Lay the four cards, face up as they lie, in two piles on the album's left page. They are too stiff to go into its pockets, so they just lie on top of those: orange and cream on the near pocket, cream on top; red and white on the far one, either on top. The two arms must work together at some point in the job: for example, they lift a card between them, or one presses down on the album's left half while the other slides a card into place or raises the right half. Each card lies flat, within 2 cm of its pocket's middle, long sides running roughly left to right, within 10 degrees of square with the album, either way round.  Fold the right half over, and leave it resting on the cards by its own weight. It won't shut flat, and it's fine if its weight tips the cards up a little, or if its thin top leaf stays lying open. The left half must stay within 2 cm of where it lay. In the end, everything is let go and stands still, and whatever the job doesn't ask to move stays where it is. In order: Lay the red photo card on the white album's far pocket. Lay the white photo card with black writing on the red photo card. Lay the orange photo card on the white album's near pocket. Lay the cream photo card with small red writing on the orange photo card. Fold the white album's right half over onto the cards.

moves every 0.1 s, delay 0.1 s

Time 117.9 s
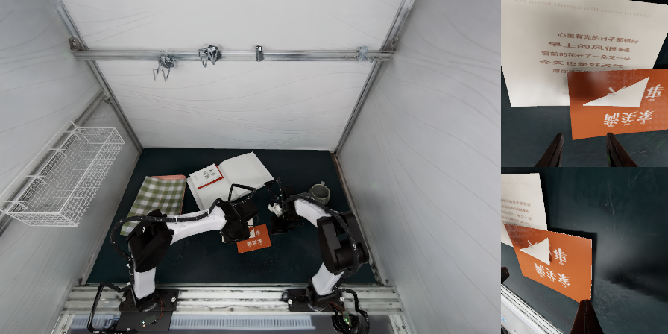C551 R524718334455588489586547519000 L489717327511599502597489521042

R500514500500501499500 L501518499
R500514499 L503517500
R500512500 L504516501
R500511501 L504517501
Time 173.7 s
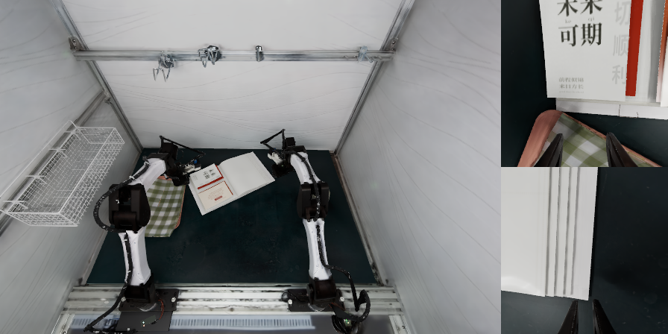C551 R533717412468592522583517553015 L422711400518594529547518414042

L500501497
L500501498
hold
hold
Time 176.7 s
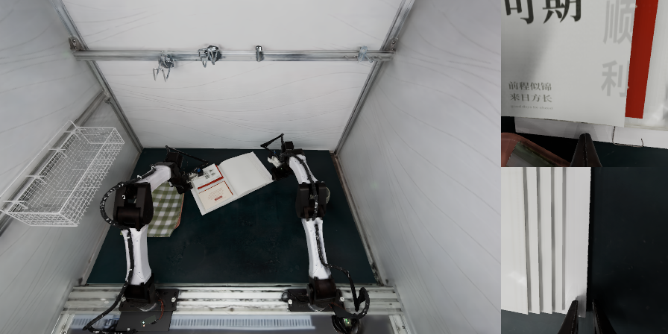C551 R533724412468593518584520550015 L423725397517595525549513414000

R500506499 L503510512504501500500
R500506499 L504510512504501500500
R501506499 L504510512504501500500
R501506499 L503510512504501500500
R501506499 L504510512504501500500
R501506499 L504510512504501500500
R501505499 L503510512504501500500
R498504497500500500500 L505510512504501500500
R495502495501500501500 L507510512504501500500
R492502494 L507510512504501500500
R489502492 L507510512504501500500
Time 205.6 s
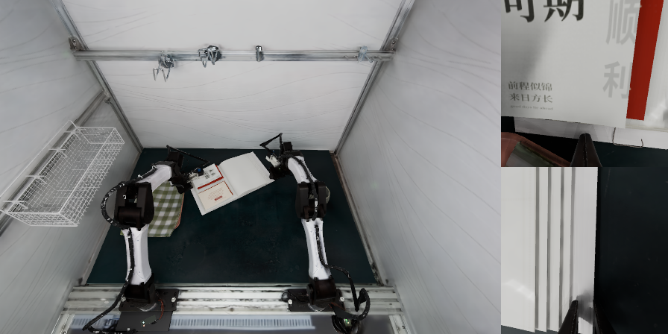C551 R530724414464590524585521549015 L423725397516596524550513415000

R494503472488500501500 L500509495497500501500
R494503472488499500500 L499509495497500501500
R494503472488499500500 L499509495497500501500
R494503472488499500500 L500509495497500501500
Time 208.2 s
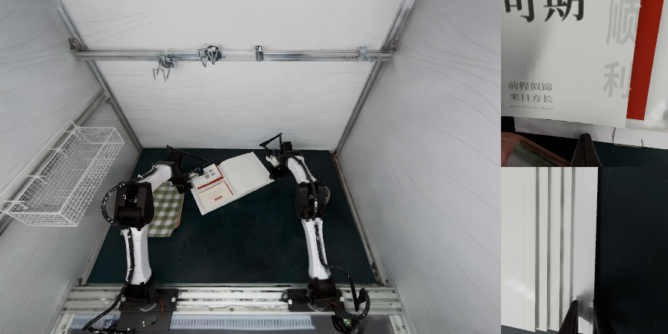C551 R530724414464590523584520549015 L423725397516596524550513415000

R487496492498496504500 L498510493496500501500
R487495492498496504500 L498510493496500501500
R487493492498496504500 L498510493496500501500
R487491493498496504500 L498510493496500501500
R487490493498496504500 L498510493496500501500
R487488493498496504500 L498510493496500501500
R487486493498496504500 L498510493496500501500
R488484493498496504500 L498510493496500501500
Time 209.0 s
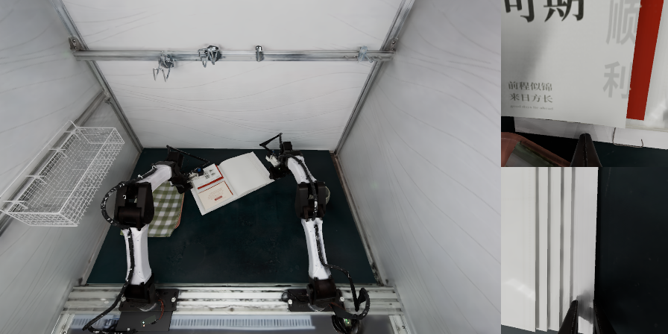C551 R530724414464591523584521549015 L423725397516596524551513415000

R488483493498496504500 L498510493496500501500
R488483493499496504500 L498510493496500501500
R488483493499496504500 L498510493496500501500
R487483493499496504500 L498510493496500501500
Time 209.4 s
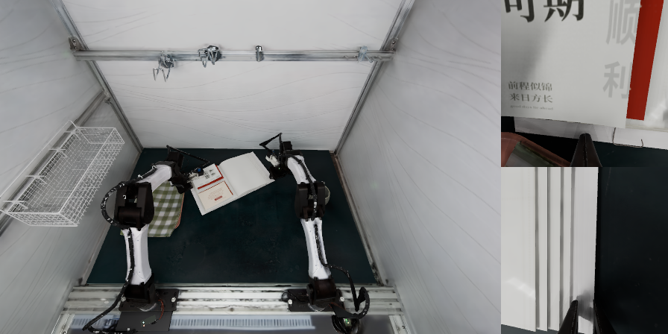C551 R530724414465591522584521549015 L423725397516596524551513415000

R488483493499496504500 L498510493496500501500
R488483493499496504500 L498510493496500501500
R488484495500497504500 L499510493496500501500
R488484499502497504500 L499510493496500501500
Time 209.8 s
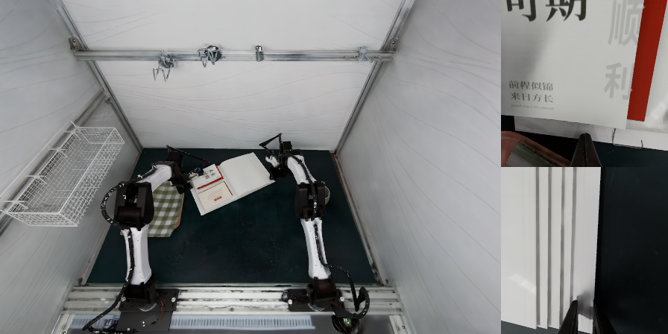C551 R530724411465592518584523549015 L422725397515596523551513415000

R488484503504498505500 L500510494496500500500
R489485505504498505500 L500510494496500500500
R489485505504498505500 L500510494496500500500
R490486505504498504500 L500510494497500500500
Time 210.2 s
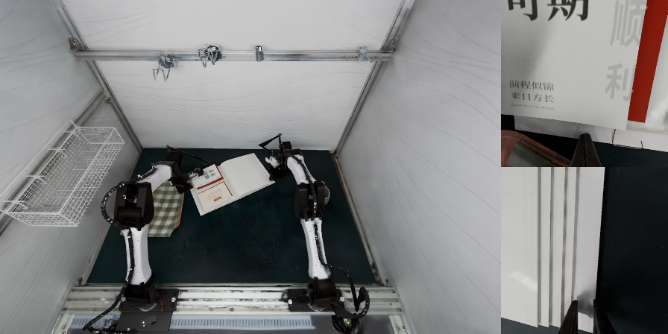C551 R526722410460590515581528551015 L422725397515596523551513415000

R503493508505501499500 L500510494497500500500
R522497513505505496500 L500510494497500500500
R527499514505506494500 L500510494497500500500
R526499512504505494500 L500510494497500500500
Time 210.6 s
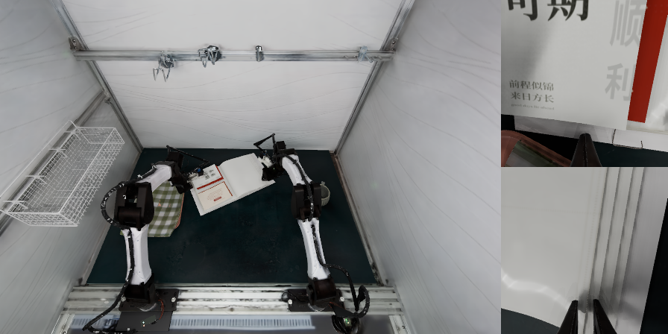C551 R521721409455588515578530554015 L422725397515596523551513415000

R520500509503504494500 L500510494497500500500
R511501504502502495500 L500510494497500500500
R503501501501501497500 L500510494497500500500
L500510494497500500500
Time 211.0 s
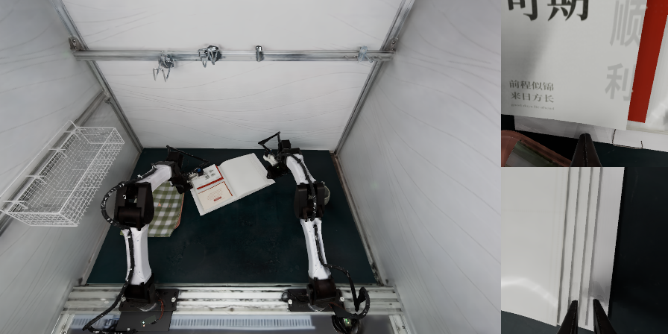C551 R526721412460590519582525552015 L422725397515596523551513415000

L500510494497500500500
L500510494497500500500
L500510494497500500500
L500510494497500500500
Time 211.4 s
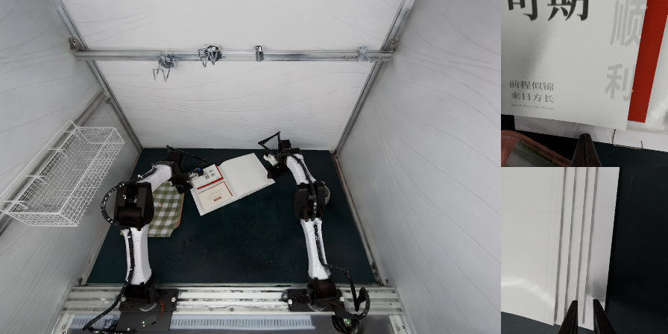C551 R527720412461590520582524552015 L422725397515596523551513415000

L500510494497500500500
R506505498498504489485 L500510494497500500500
R513509496497508478485 L500510494497500500500
R510509498498508475500 L500510494497500500500
R502510499499506477500 L500510494497500500500
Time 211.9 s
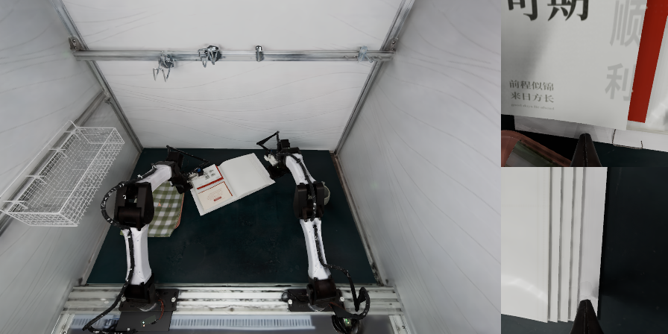C551 R529719412474594522587513548000 L422725397515596523551513415000

R499519498498504486500 L500510494497500500500
R500532494495502492500 L500510494497500500500
R504537492492502496500 L500510494497500500500
R503531495494501498500 L500510494497500500500
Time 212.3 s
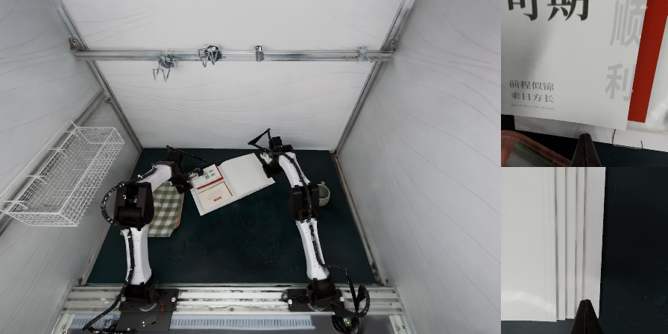C551 R527718412484596524588503548000 L422725397515596523551513415000

R502525498496501498500 L500510494497500500500
R502524498496501498500 L500510494497500500500
R502525497495501498500 L500510494497500500500
R503524498495501499500 L500510494497500500500
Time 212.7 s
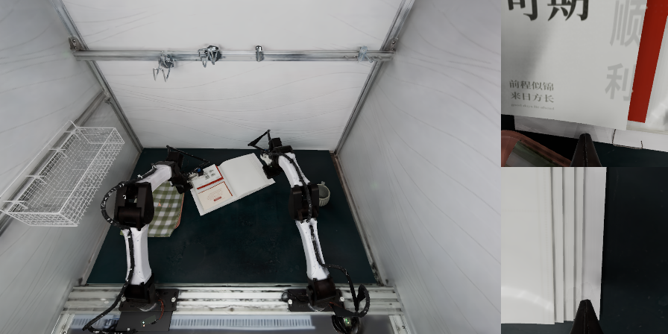C551 R527719412484596523588503548000 L422725397515596523551513415000

R502522498496501499500 L500510494497500500500
R501514498 L500510494497500500500
R500503499 L500510494497500500500
L500510494497500500500
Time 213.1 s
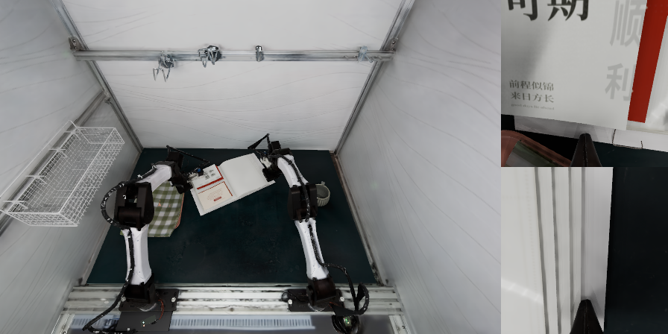C551 R527724411485597520588504547000 L422725397515596523551513415000

L500510494497500500500
L500510494497500500500
L500510494497500500500
R497500498 L500510494497500500500
R493500496 L500510494497500500500
R491500495 L500510494497500500500
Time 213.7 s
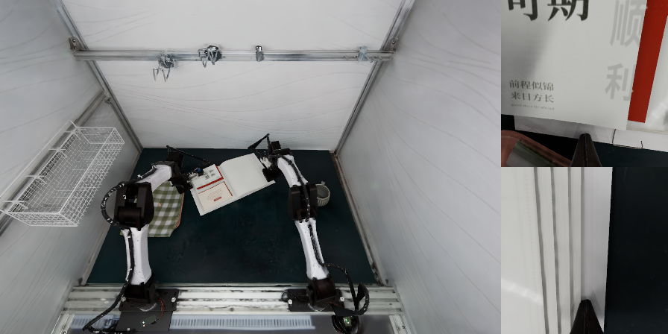C551 R527725411485597520588504546000 L422725397515596523551513415000

R490500494 L500510494497500500500
R489500493 L500510494497500500500
R486500491 L500510494497500500500
R484500490 L500510494497500500500
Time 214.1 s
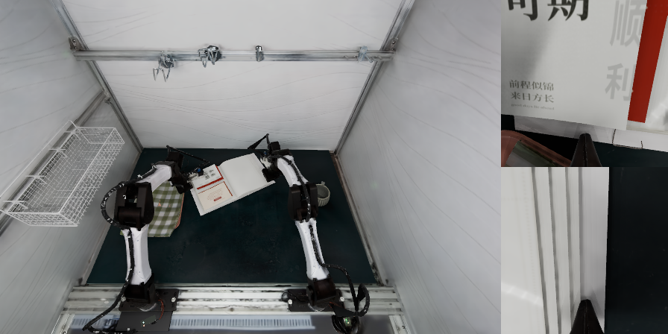C551 R527725411487597522589502545000 L422725397515596523551513415000

R481500489498498501500 L500510494497500500500
R482500489497498501500 L500510494497500500500
R482500489497497502500 L500510494497500500500
R482499489497497503500 L500510494497500500500
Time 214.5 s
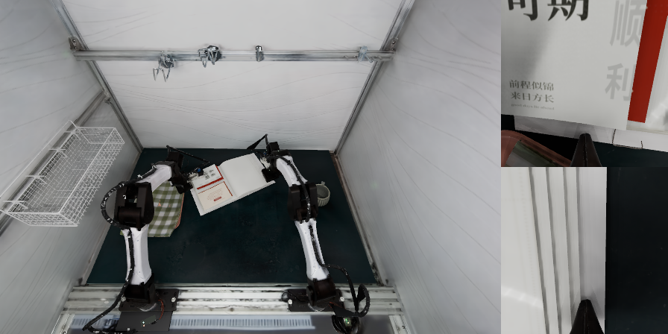C551 R527725411489597523590500544000 L422725397515596523551513415000

R482499489497496503500 L500510494497500500500
R482500489497496503500 L500510494497500500500
R482500489497496503500 L500510494497500500500
R483500489497497503500 L500510494497500500500
R485500490497497503500 L500510494497500500500
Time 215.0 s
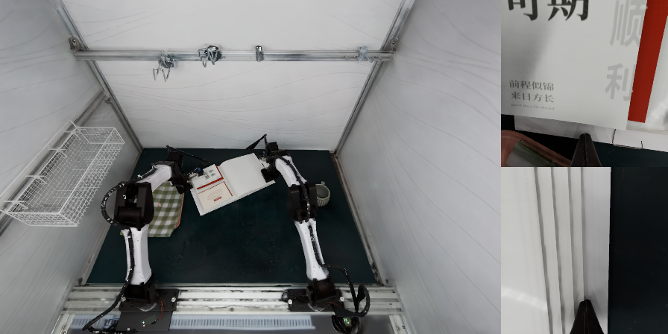C551 R526724411489597524590499544000 L422725397515596523551513415000

R486500490496497503500 L500510494497500500500
R486500491496497503500 L500510494497500500500
R487500492497497504500 L500510494497500500500
R488500493497498503500 L500510494497500500500
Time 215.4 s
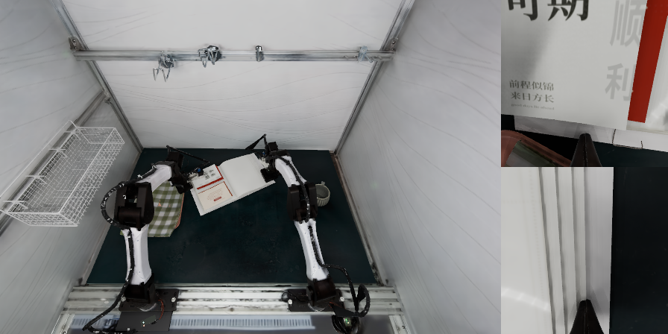C551 R525724411489597523590499545000 L422725397515596523551513415000

R491502494498498503500 L500510494497500500500
R492502495498498503500 L500510494497500500500
R492502495498498503500 L500510494497500500500
R492502495498498503500 L500510494497500500500
R492502495498498503500 L500510494497500500500
R493502495498498503500 L500510494497500500500
R493502495498498503500 L500510494497500500500
R492502495498498503500 L500510494497500500500
R492502495498498503500 L500510494497500500500
R493502495498498503500 L500510494497500500500
R493502495498498503500 L500510494497500500500
R491502493497498504500 L501509496
R489501491496498504500 L503507498498501500500
R490501488495499504500 L502507498
R490501485494500503500 L502507498
R491501482493501503500 L502507498
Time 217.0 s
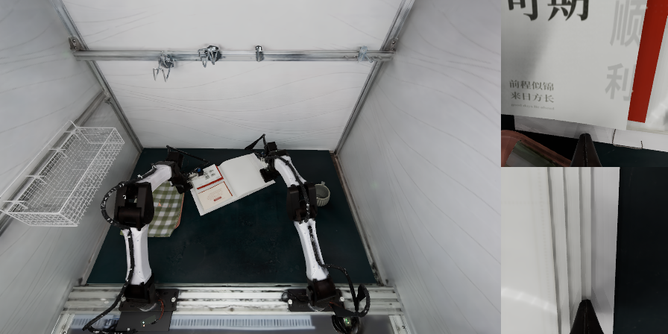C551 R525724411489597523590500544000 L422725397515596523551513415000

R492501479492502502500 L502507498
R492502480492501502500 L502507498
R494504479491501501500 L502507498
R497505477490502500500 L502507498
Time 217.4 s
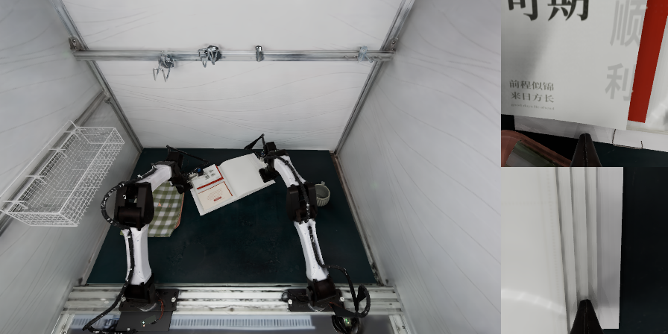C551 R523723409488597523591501542000 L422725397515596523551513415000

R497505478491501500500 L502508498
R498505478491501500500 L502507498
R498506479491500500500 L502507498
R499507481491500500500 L502507498
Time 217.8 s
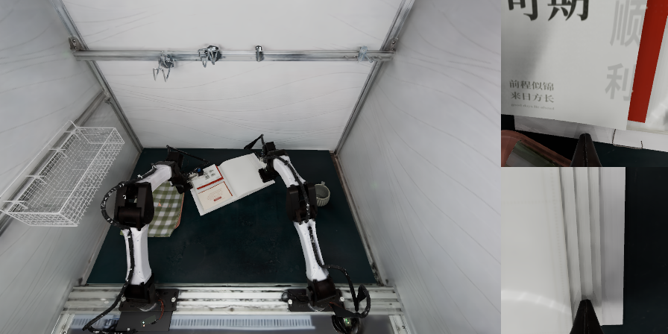C551 R523722408488597522591502541000 L422725397515596523551513415000

R500507482492500500500 L502507498
R500507482492499500500 L502507498
R500507482492499500500 L502507498
R500507483492499500500 L502507498
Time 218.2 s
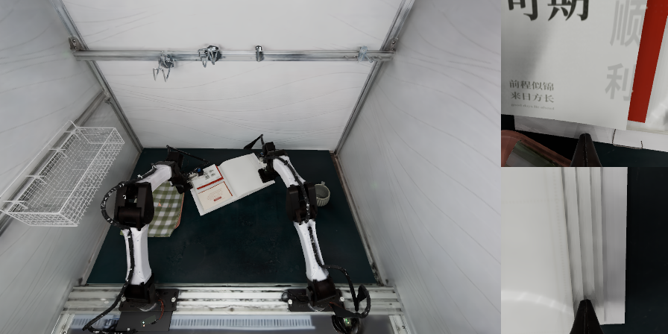C551 R523722408488597522591502541000 L422725397515596523551513415000

R500507483491499500500 L502507498
R500507483492499500500 L502507498
R500507483492499500500 L502507498
R501508484492500500500 L502507498
R501508484492500500500 L502507498
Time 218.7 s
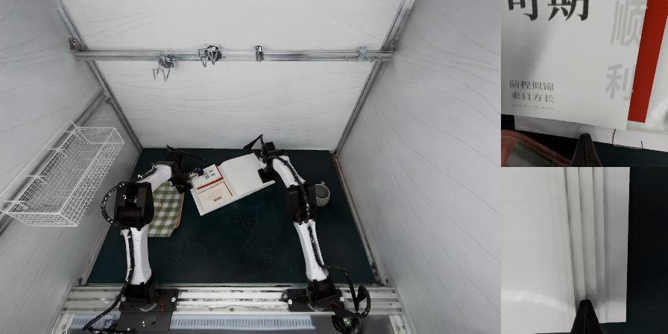C551 R522722408488597522591502541000 L422725397515596523551513415000

R501508484492500500500 L502507498
R501508484492500500500 L502507498
R501508484492499500500 L502507498
R501508484492499500500 L502507498
R501508484492499500500 L503507498
R501508484492499500500 L502507498
R501508484492499500500 L502507498
R501508484492499500500 L502508498
R500498488494498500515 L502507498
R498487491496497501515 L502507498
R506484491493494507512 L502507498
R517485497493492511500 L502507498
R546490522500496512500 L502507498
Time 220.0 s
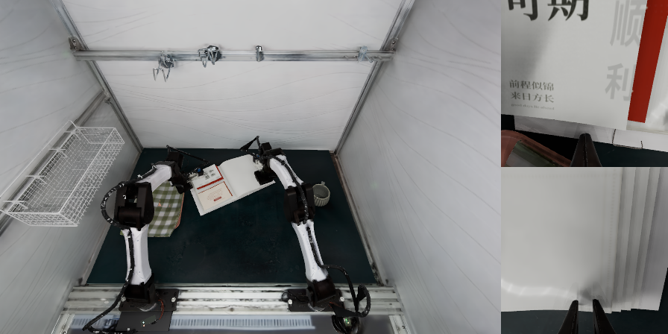C551 R513718399477597508586516549014 L422725397515596523551513415000

R569500536504500512500 L502507498
R568513537505504504500 L502507498
R554520533507505498500 L502507498
R536515526508504494500 L502507498
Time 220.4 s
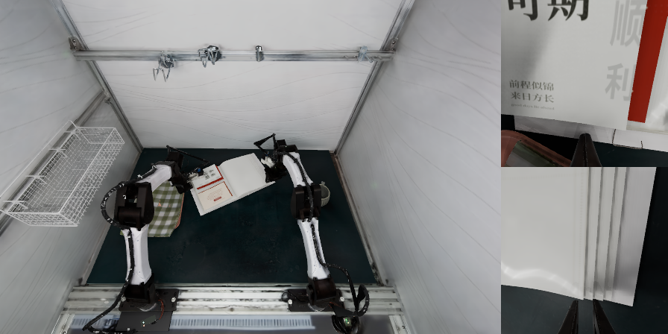C551 R527720404464593505584530545014 L422725397515596523551513415000

R523506522509502494500 L502507498
R524500525510503494500 L502507498
R527498526511503494500 L502507498
R527498526511503494500 L502507498
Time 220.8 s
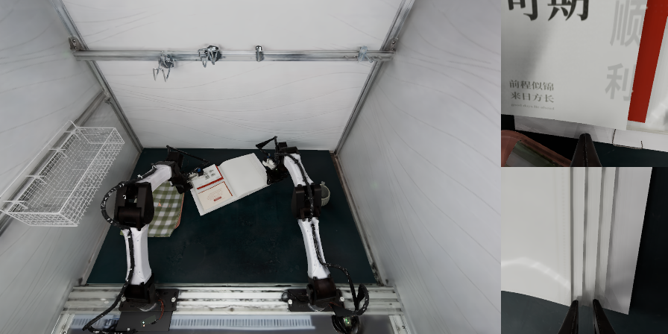C551 R526722403464593503584530546014 L422725397515596523551513415000

R528498526511503494500 L502507498
R526498525510503494500 L502507498
R523498522509503494500 L502507498
R520499515506503495500 L502507498
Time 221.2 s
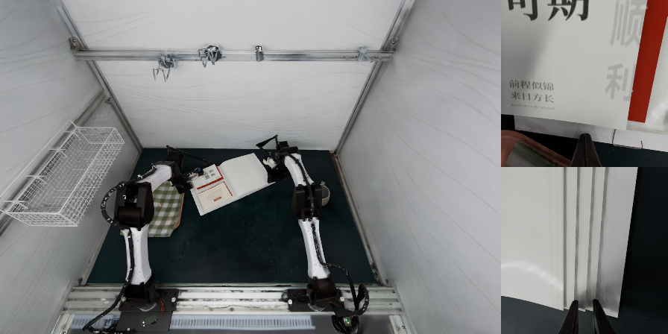C551 R529721407466594510584526548014 L422725397515596523551513415000

R512503506502502496500 L502507498
R504503500 L502507498
R499503496 L502507498
R498502496 L502507498
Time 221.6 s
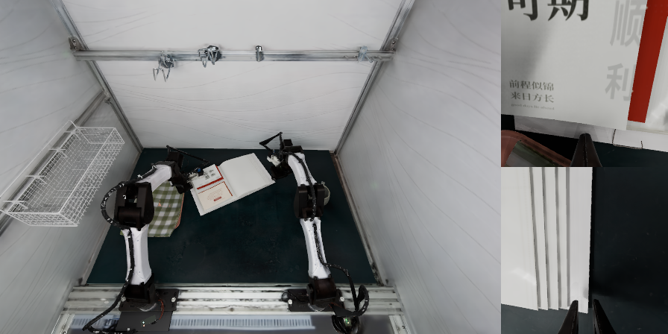C551 R533721410470594514586521547014 L422725397515596523551513415000

R498502496 L502507498
R498502496 L502507498
R499501497 L502507498
L502507498
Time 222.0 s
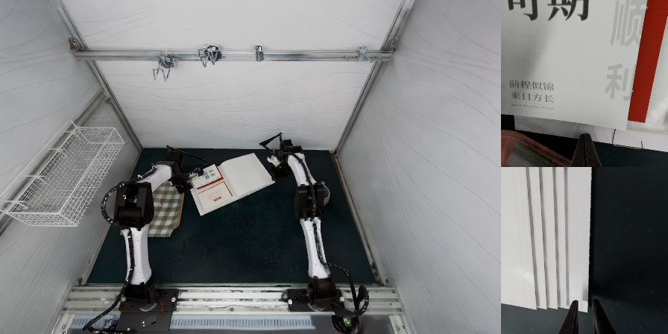C551 R533722409470595513586521546014 L422725397515596523551513415000

L502507498
R498503499 L502507498
R498506499 L502507498
R498508499 L503507498
R498508500 L502507498
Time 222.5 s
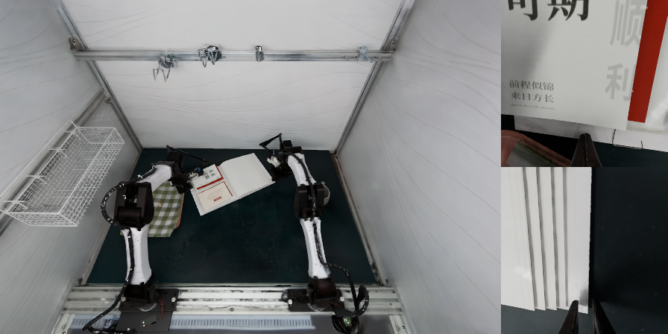C551 R533724408470595511586522546014 L422725397515596523551513415000

R498504503 L502507498
R498506503 L502507498
R498506503 L502507498
R498505502 L502507498
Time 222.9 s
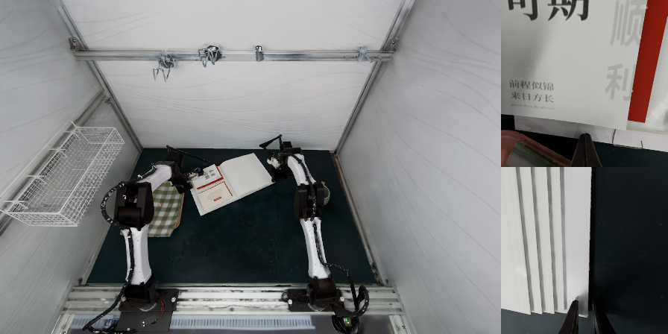C551 R533725408470595511586522546014 L422725397515596523551513415000

R498506502 L503507498
R499506501 L502507498
R499505501 L502507498
R499505501 L502507498
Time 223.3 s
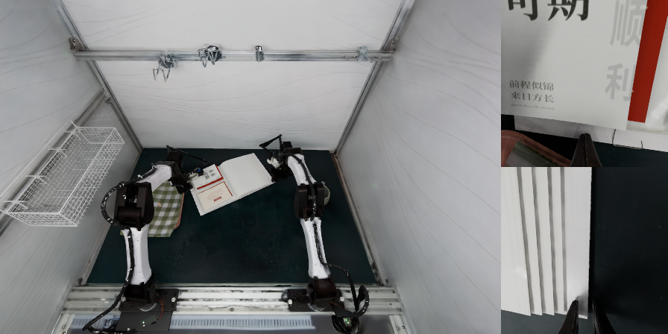C551 R533725408470595512586522546014 L422725397515596523551513415000

R499505501 L502507498
R499505501 L502507498
R499505500 L502507498
R499505500 L502507498
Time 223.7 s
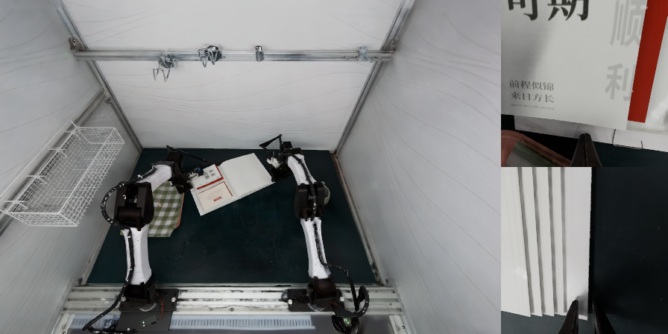C551 R533725409469594513586522546014 L422725397515596523551513415000

R499505500 L502507498
R499505499 L502507498
R500505499 L502507498
R500505499 L502507498
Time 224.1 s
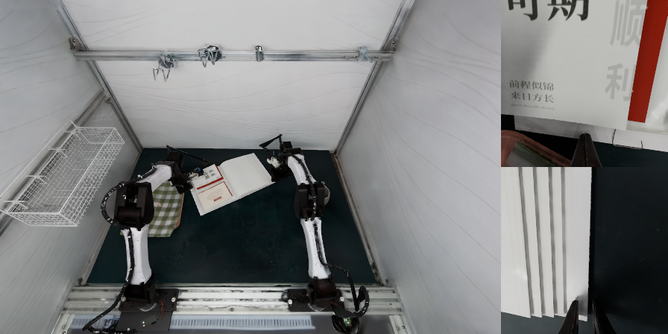C551 R533725409469594513586522546014 L422725397515596523551513415000

R500505499 L502507498
R496505497 L504508498
R493504495498500501500 L505508499499501499500
R490503493498499502500 L505508499
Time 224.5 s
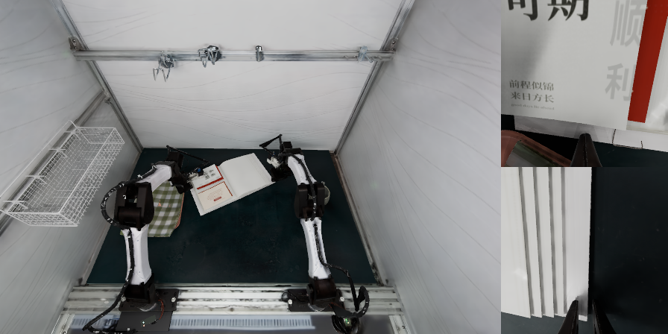C551 R533725409469594513586521546014 L422725397515596523551513415000

R487502492497499503500 L505508498
R485501491497498504500 L505508497
R484501489496498504500 L505508497
R485500487495499503500 L505508497
